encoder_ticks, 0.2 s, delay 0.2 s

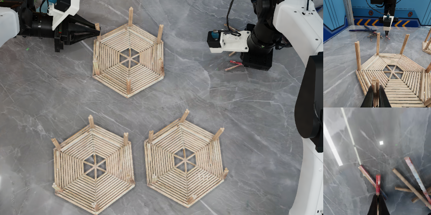R joints 5 130 103 -61 -2 -74, 436 -266 18, 0 3 -100, 98 -20 0, 4. L joints -4 150 111 -32 80 68, 501 103 54, -1 -98 -17, -100 1 3, 9. Camera 0 2 875, 35 -6 -94, -2 -100 5
2100,3532,3217,1351,2025,1204,4,1998,3750,3315,1688,2953,2824,9

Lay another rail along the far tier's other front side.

2114,3466,3292,1262,2025,1202,1,2000,3752,3319,1680,2946,2829,6
